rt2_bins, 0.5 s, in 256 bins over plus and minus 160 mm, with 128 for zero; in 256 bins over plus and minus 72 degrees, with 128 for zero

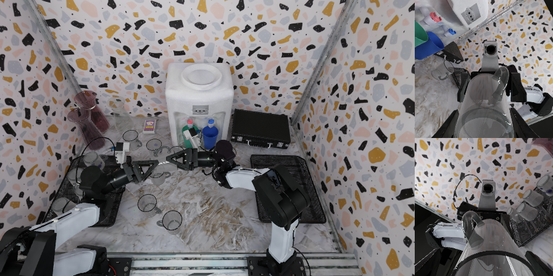R 295 69 257, -8 99 10, 48 13 -87, 98. L 281 124 245, 48 -87 10, -44 -14 89, 61. Camera -127 -31 872, 65 -3 -76, -1 -100 4

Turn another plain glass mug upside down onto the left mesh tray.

0 151 62 120 109 150 91 0 160 177 123 144 136 151 140
